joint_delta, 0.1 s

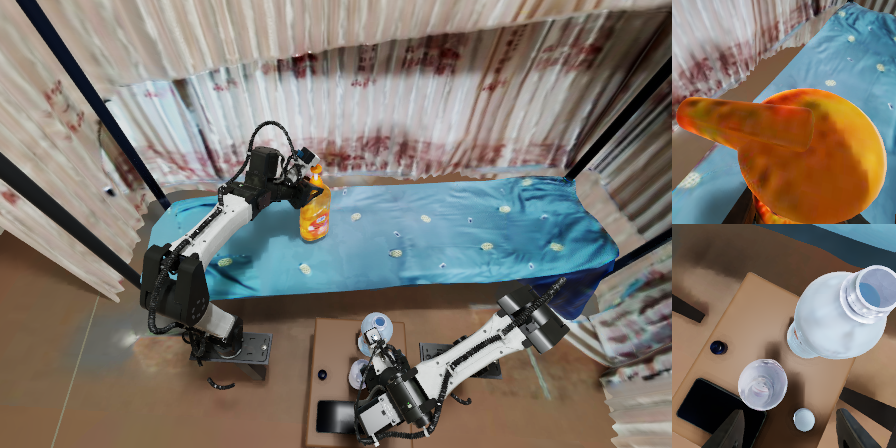R joints 122 86 53 -63 34 95, -35 -75 541, 52 22 -82, 47 -88 6, 57. L joints -16 83 67 -19 31 15, 378 108 696, 53 -69 -49, -77 -64 7, 37. Camera -200 33 1385, 55 1 -83, 5 -100 2

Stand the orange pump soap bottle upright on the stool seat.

R462465523441449454501 L516470554423620580463
